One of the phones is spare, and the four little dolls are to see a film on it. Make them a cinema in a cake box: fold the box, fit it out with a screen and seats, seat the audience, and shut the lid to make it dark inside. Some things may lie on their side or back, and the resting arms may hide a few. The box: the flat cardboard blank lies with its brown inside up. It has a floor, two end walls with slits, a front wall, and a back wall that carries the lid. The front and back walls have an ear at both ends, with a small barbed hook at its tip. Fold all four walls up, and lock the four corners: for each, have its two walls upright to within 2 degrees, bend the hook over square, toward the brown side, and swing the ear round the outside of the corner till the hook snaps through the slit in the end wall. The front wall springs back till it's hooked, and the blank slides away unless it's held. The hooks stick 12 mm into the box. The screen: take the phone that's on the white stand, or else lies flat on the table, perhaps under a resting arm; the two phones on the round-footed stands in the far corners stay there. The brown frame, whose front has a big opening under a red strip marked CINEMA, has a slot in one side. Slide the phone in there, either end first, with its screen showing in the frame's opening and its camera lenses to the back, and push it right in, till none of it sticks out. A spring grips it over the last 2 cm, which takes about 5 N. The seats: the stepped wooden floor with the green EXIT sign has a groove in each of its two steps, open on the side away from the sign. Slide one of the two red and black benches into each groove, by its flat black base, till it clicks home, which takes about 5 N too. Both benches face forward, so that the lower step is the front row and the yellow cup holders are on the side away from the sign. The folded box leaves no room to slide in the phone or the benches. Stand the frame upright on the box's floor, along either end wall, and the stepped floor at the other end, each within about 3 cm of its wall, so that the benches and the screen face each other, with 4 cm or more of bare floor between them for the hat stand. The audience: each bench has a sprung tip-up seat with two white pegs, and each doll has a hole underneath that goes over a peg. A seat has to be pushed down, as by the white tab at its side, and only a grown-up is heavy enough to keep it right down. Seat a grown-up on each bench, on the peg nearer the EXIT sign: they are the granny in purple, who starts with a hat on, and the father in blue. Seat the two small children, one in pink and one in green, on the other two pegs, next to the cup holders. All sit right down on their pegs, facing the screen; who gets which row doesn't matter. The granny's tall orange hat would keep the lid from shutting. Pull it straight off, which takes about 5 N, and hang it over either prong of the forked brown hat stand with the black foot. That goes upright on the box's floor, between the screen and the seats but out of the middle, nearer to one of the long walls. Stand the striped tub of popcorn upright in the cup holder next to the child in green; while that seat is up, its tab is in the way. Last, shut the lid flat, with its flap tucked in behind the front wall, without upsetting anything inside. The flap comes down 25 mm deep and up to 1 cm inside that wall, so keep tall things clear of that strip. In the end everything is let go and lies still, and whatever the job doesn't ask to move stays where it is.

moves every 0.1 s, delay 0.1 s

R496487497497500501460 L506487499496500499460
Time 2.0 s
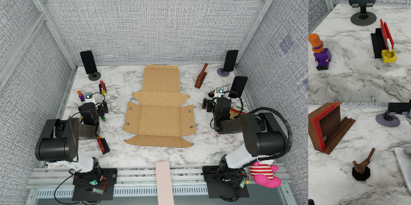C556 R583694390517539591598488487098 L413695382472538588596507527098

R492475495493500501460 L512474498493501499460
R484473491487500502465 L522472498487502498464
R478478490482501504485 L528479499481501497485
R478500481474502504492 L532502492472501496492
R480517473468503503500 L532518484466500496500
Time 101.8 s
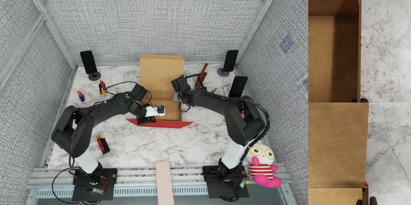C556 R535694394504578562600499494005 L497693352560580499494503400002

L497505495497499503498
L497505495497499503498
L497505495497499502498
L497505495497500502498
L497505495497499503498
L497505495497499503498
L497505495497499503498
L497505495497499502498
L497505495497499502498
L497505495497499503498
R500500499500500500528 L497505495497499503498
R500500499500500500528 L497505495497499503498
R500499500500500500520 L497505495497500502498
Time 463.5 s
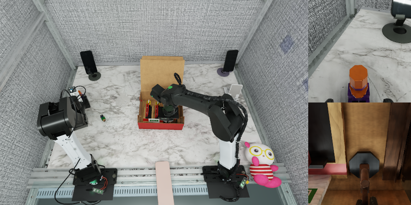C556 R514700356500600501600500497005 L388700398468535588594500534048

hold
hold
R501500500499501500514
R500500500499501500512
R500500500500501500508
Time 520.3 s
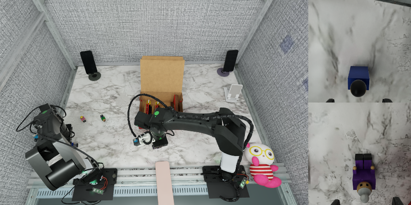C556 R502700326499600500472499596048 L391698327484599496480501598046

R498516501500498499500
R497514501
R498514501
R499515501
R500514500
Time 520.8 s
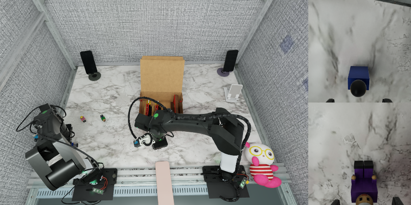C556 R502703327499600501471499596048 L391698327484599496480501598046

R500513500
R499512500
R499510500
R499508500
R500506500500499499492
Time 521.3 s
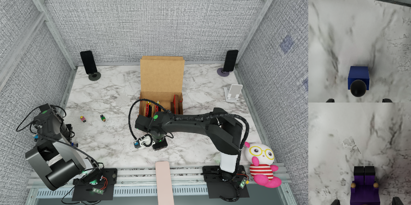C556 R502706327499600501471499596048 L391698327484599496480501598046

R501506500500499499492
R501505500500499499493
R501503500
hold
hold
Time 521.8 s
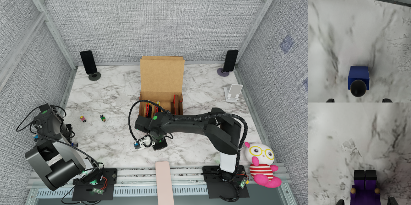C556 R502707327499600500470499595039 L391698327484599496480501598046

hold
hold
R501500501500500499492
R501500501500500499492
R500500501500500499495
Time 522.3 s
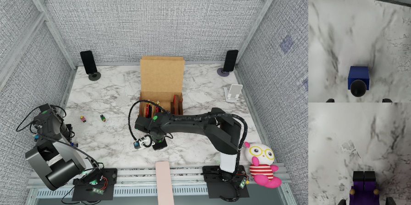C556 R502707327499600500470499595034 L391698327484599496480501598046

hold
hold
R500498501
R500498501500500500492
R499498501500500501492
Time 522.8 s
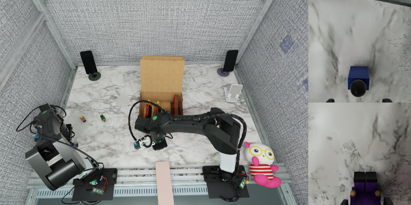C556 R502708326500600500470500595028 L391698327484599496480501598046

R499498501500500501484
R499498501500500501484
R499498501500500501492
R499498501500500501492
R498498500500500501492
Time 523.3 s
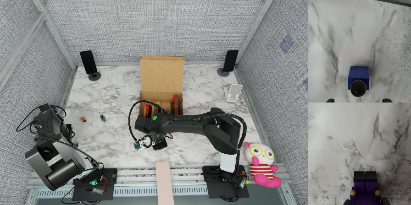C556 R502708326500600500469500595027 L391698327484599496480501598046

R498498500
R498498500
R499498500
R499498500
R499498500
R499498500
R499498500
R499498500
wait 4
R499492500500498500490
R499485500500495500490
R500486500500488500490
R502490499500481500490
R505495498500476499490
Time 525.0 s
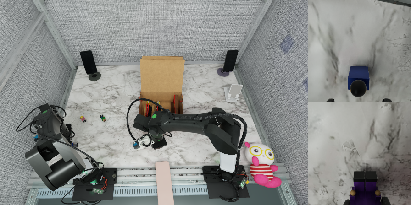C556 R501705327499600500463499593027 L391698327484599496480501598046

R504498498500473499490
R503499499501472499490
R503499499501471500490
R503499500501471500490
R503499500501471499490
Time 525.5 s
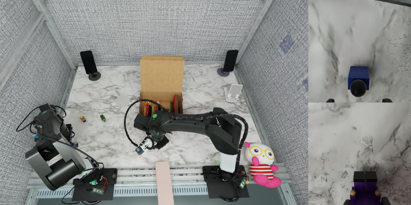C556 R501704327499600500434499575027 L391698327484599496480501598046

R503500500501471499490
R503501500501471499490
R504502500501471499490
R504502500501471499490
R503505500501475499490
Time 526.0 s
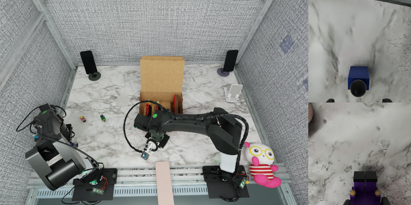C556 R501704327499600500414499551027 L391698327484599496480501598046

R504508500501478499490
R503509500501484499490
R505512499501490499490
R506515499500495498490
R507515499500497497490
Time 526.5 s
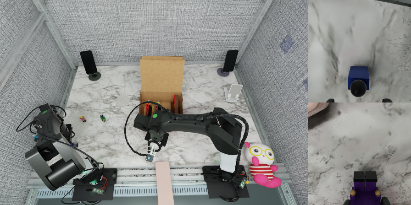C556 R500705328498600501405498531027 L391698327484599496480501598046

R506512500
R506511499
R507511499500500497490
R507511499500500497490
R508511499500500497490
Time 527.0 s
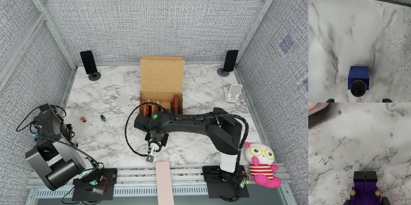C556 R500705328497600501404497529027 L391698327484599496480501598046

R507510499500500497490
R505507500
R502505501
R502504501
R502503501
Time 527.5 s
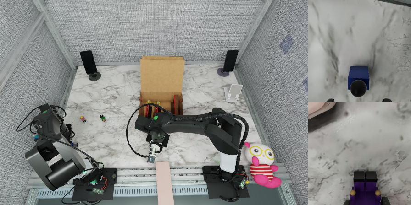C556 R501707327498600501404498529027 L391698327484599496480501598046

R502502500
hold
hold
hold
R500500500499500499523
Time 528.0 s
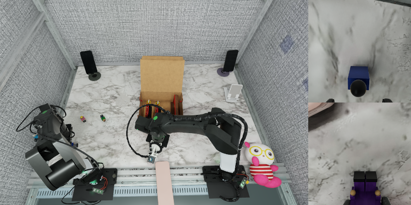C556 R501708327499600501404499529027 L391698327484599496480501598046

R500500500499500499523
R500500500499500500516
hold
R499498499
R499498499
R500487499
R500477499
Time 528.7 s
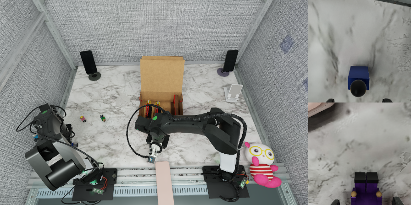C556 R502708327500600501404500529048 L391698327484599496480501598046

R499468499
R498462499
R499469499500521502500
R501477498500542502500
R501486498500559502500
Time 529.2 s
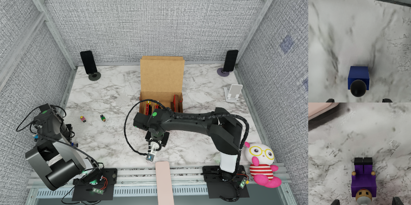C556 R501701328501600500407501536048 L391698327484599496480501598046

R501490499500568502500
R499490500500573503500
R498490501501575504500
R497490501501576504500
R496490500501577504500
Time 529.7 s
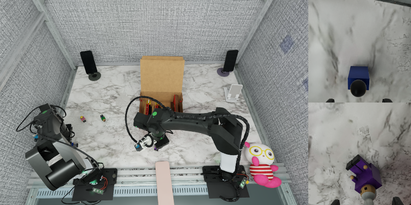C556 R503700327503600500468501595048 L391698327484599496480501598046

R496490500501577504500
R496490500501577504500
R496490501501577504500
R495490501501578505500
R495490501501578505500
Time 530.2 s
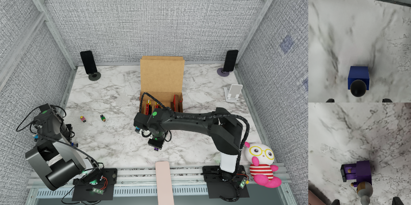C556 R503700326504600500546498589048 L391698327484599496480501598046

R494490501502578505500
R494490501501577505500
R494490501502577505500
R494490501502577505500
R494490501502578505500
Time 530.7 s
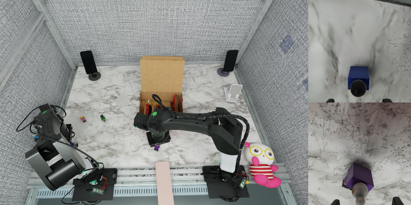C556 R503700325504600499598496519048 L391698327484599496480501598046

R494490501507554505500
R494489500512531504500
R494489500516511502500
R494489501518502501500
R496490506515501502500
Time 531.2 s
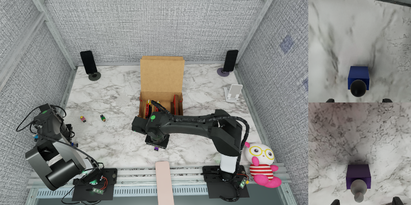C556 R501700322507600507596496472048 L391698327484599496480501598046

R498490509511502503500
R498491509508503503500
R498491508506503504500
R498492507505503504500
R498492506505502504500
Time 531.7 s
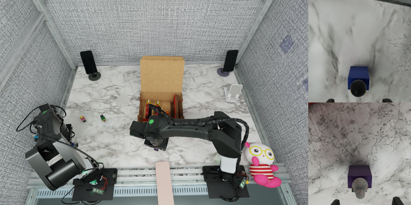C556 R501700323508599513596496472048 L391698327484599496480501598046

R498493505504502503500
R498496503503501502500
R498499502
hold
hold
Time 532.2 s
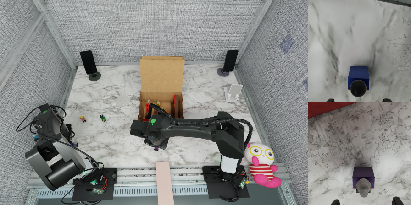C556 R501698325505598517595500470048 L391698327484599496480501598046

hold
hold
R500501498504500499500
R500501498509500497500
R500501498513500496500
R500501500515500495500
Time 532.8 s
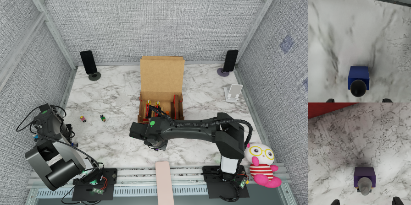C556 R500697323506597523596501472048 L391698327484599496480501598046

R502503503511501496500
R504504505507502496500
R505506505504502496500
R504506504502501496500
R504507502501501496500
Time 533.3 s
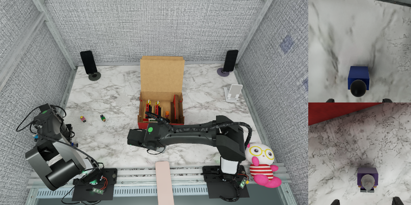C556 R499696324507594532596503471048 L391698327484599496480501598046

R504507501500501496500
R504507501500500496500
R503505501500500497500
R503502500
R502500500
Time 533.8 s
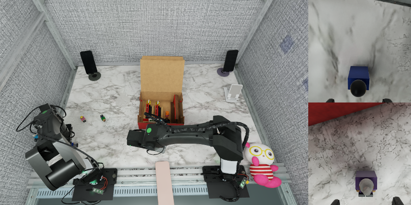C556 R500698324509594533596501471048 L391698327484599496480501598046

hold
hold
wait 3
R500508502
R500514503
R500519504
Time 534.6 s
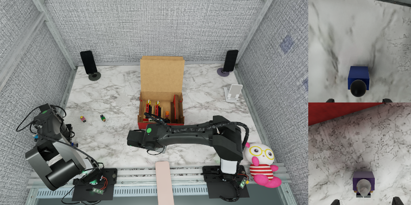C556 R501699324511594533596499471048 L391698327484599496480501598046

R498516504
R495513505
R494510505500500503500
R495510504
R496511504
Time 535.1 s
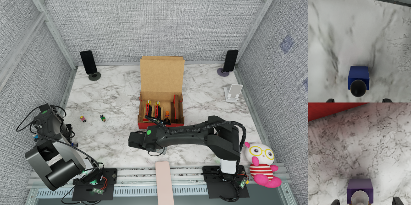C556 R502704324512594532595498470048 L391698327484599496480501598046

R496511503
R496509503
R496508503
R496506503
R496504503
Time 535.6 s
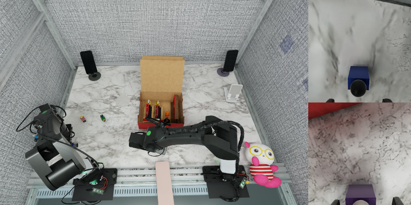C556 R501707325512594532595499470048 L391698327484599496480501598046

R497503502500499501492
R498503502500499501492
R498503502500499501492
R498502501
R498502501
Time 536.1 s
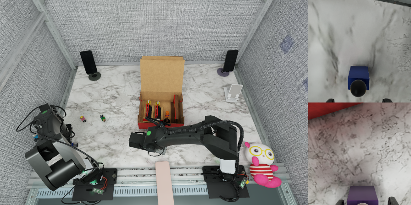C556 R501708325511594532595499470039 L391698327484599496480501598046

R498501501
hold
hold
R500500500500500500492
R500500500500500500492
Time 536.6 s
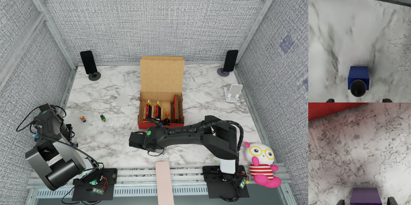C556 R501708326510594533596500471037 L391698327484599496480501598046

R500500500500500500495
hold
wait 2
R501500499500500500492
R501500500500500500492
R500500499500500500484
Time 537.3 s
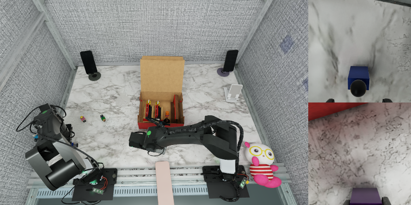C556 R501708326510594533596500471027 L391698327484599496480501598046

R500500500500500500484
R500500500500500500492
R500500500500500500492
R500500500500500500492
hold
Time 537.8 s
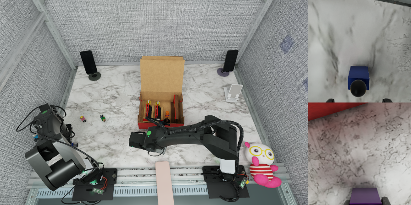C556 R501708326510594533596500471027 L391698327484599496480501598046

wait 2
R500483500499498500490
R500466501499496500490
R499455505497488499490
R496447510495482501490
R495447511494477502490
R497451510493473501490
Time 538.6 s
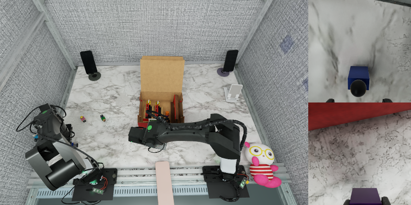C556 R501700329510594532598497481027 L391698327484599496480501598046

R497454507493471500490
R496455506493470500490
R495455507493469502490
R494455508494469503490
R494458510494469504490
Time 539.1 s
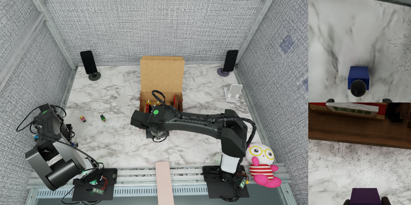C556 R501688335503596526599493512027 L391698327484599496480501598046

R493460511495469504490
R492465513495468505490
R491468515496468505490
R490473518497467506490
R488477521497467506490
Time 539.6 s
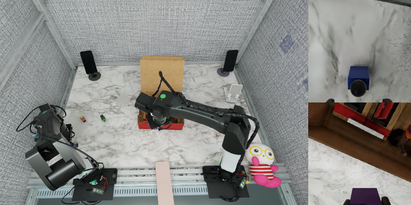C556 R502678344495598520588495548027 L391698327484599496480501598046

R487485523497467506490
R485490524497467506490
R484495523498467507490
R483496522499467508490
R481499521500467510490
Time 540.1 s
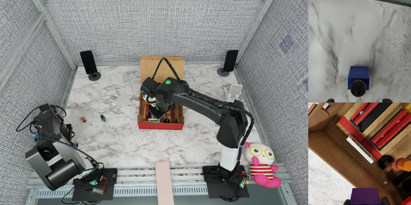C556 R503678355489599513566497575027 L391698327484599496480501598046

R479500522501467512490
R478504521502467513490
R477506521503467513490
R478509518503469513490
R479510514503472513490
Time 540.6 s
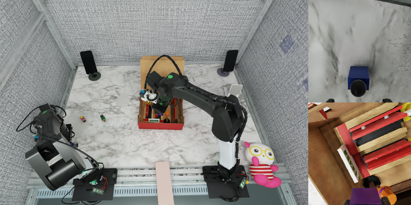C556 R502684364481598507537500593027 L391698327484599496480501598046

R481509510502476512490
R483503505501482511490
R483501504501485510490
R484500504501487510490
R485501504501488509490
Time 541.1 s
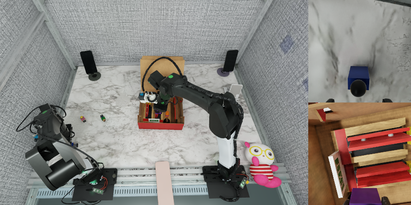C556 R501689368475597505518500598027 L391698327484599496480501598046

R486502504500489509490
R487502503500489509490
R487502503500490509490
R487501503500491509490
R486498501499493508490
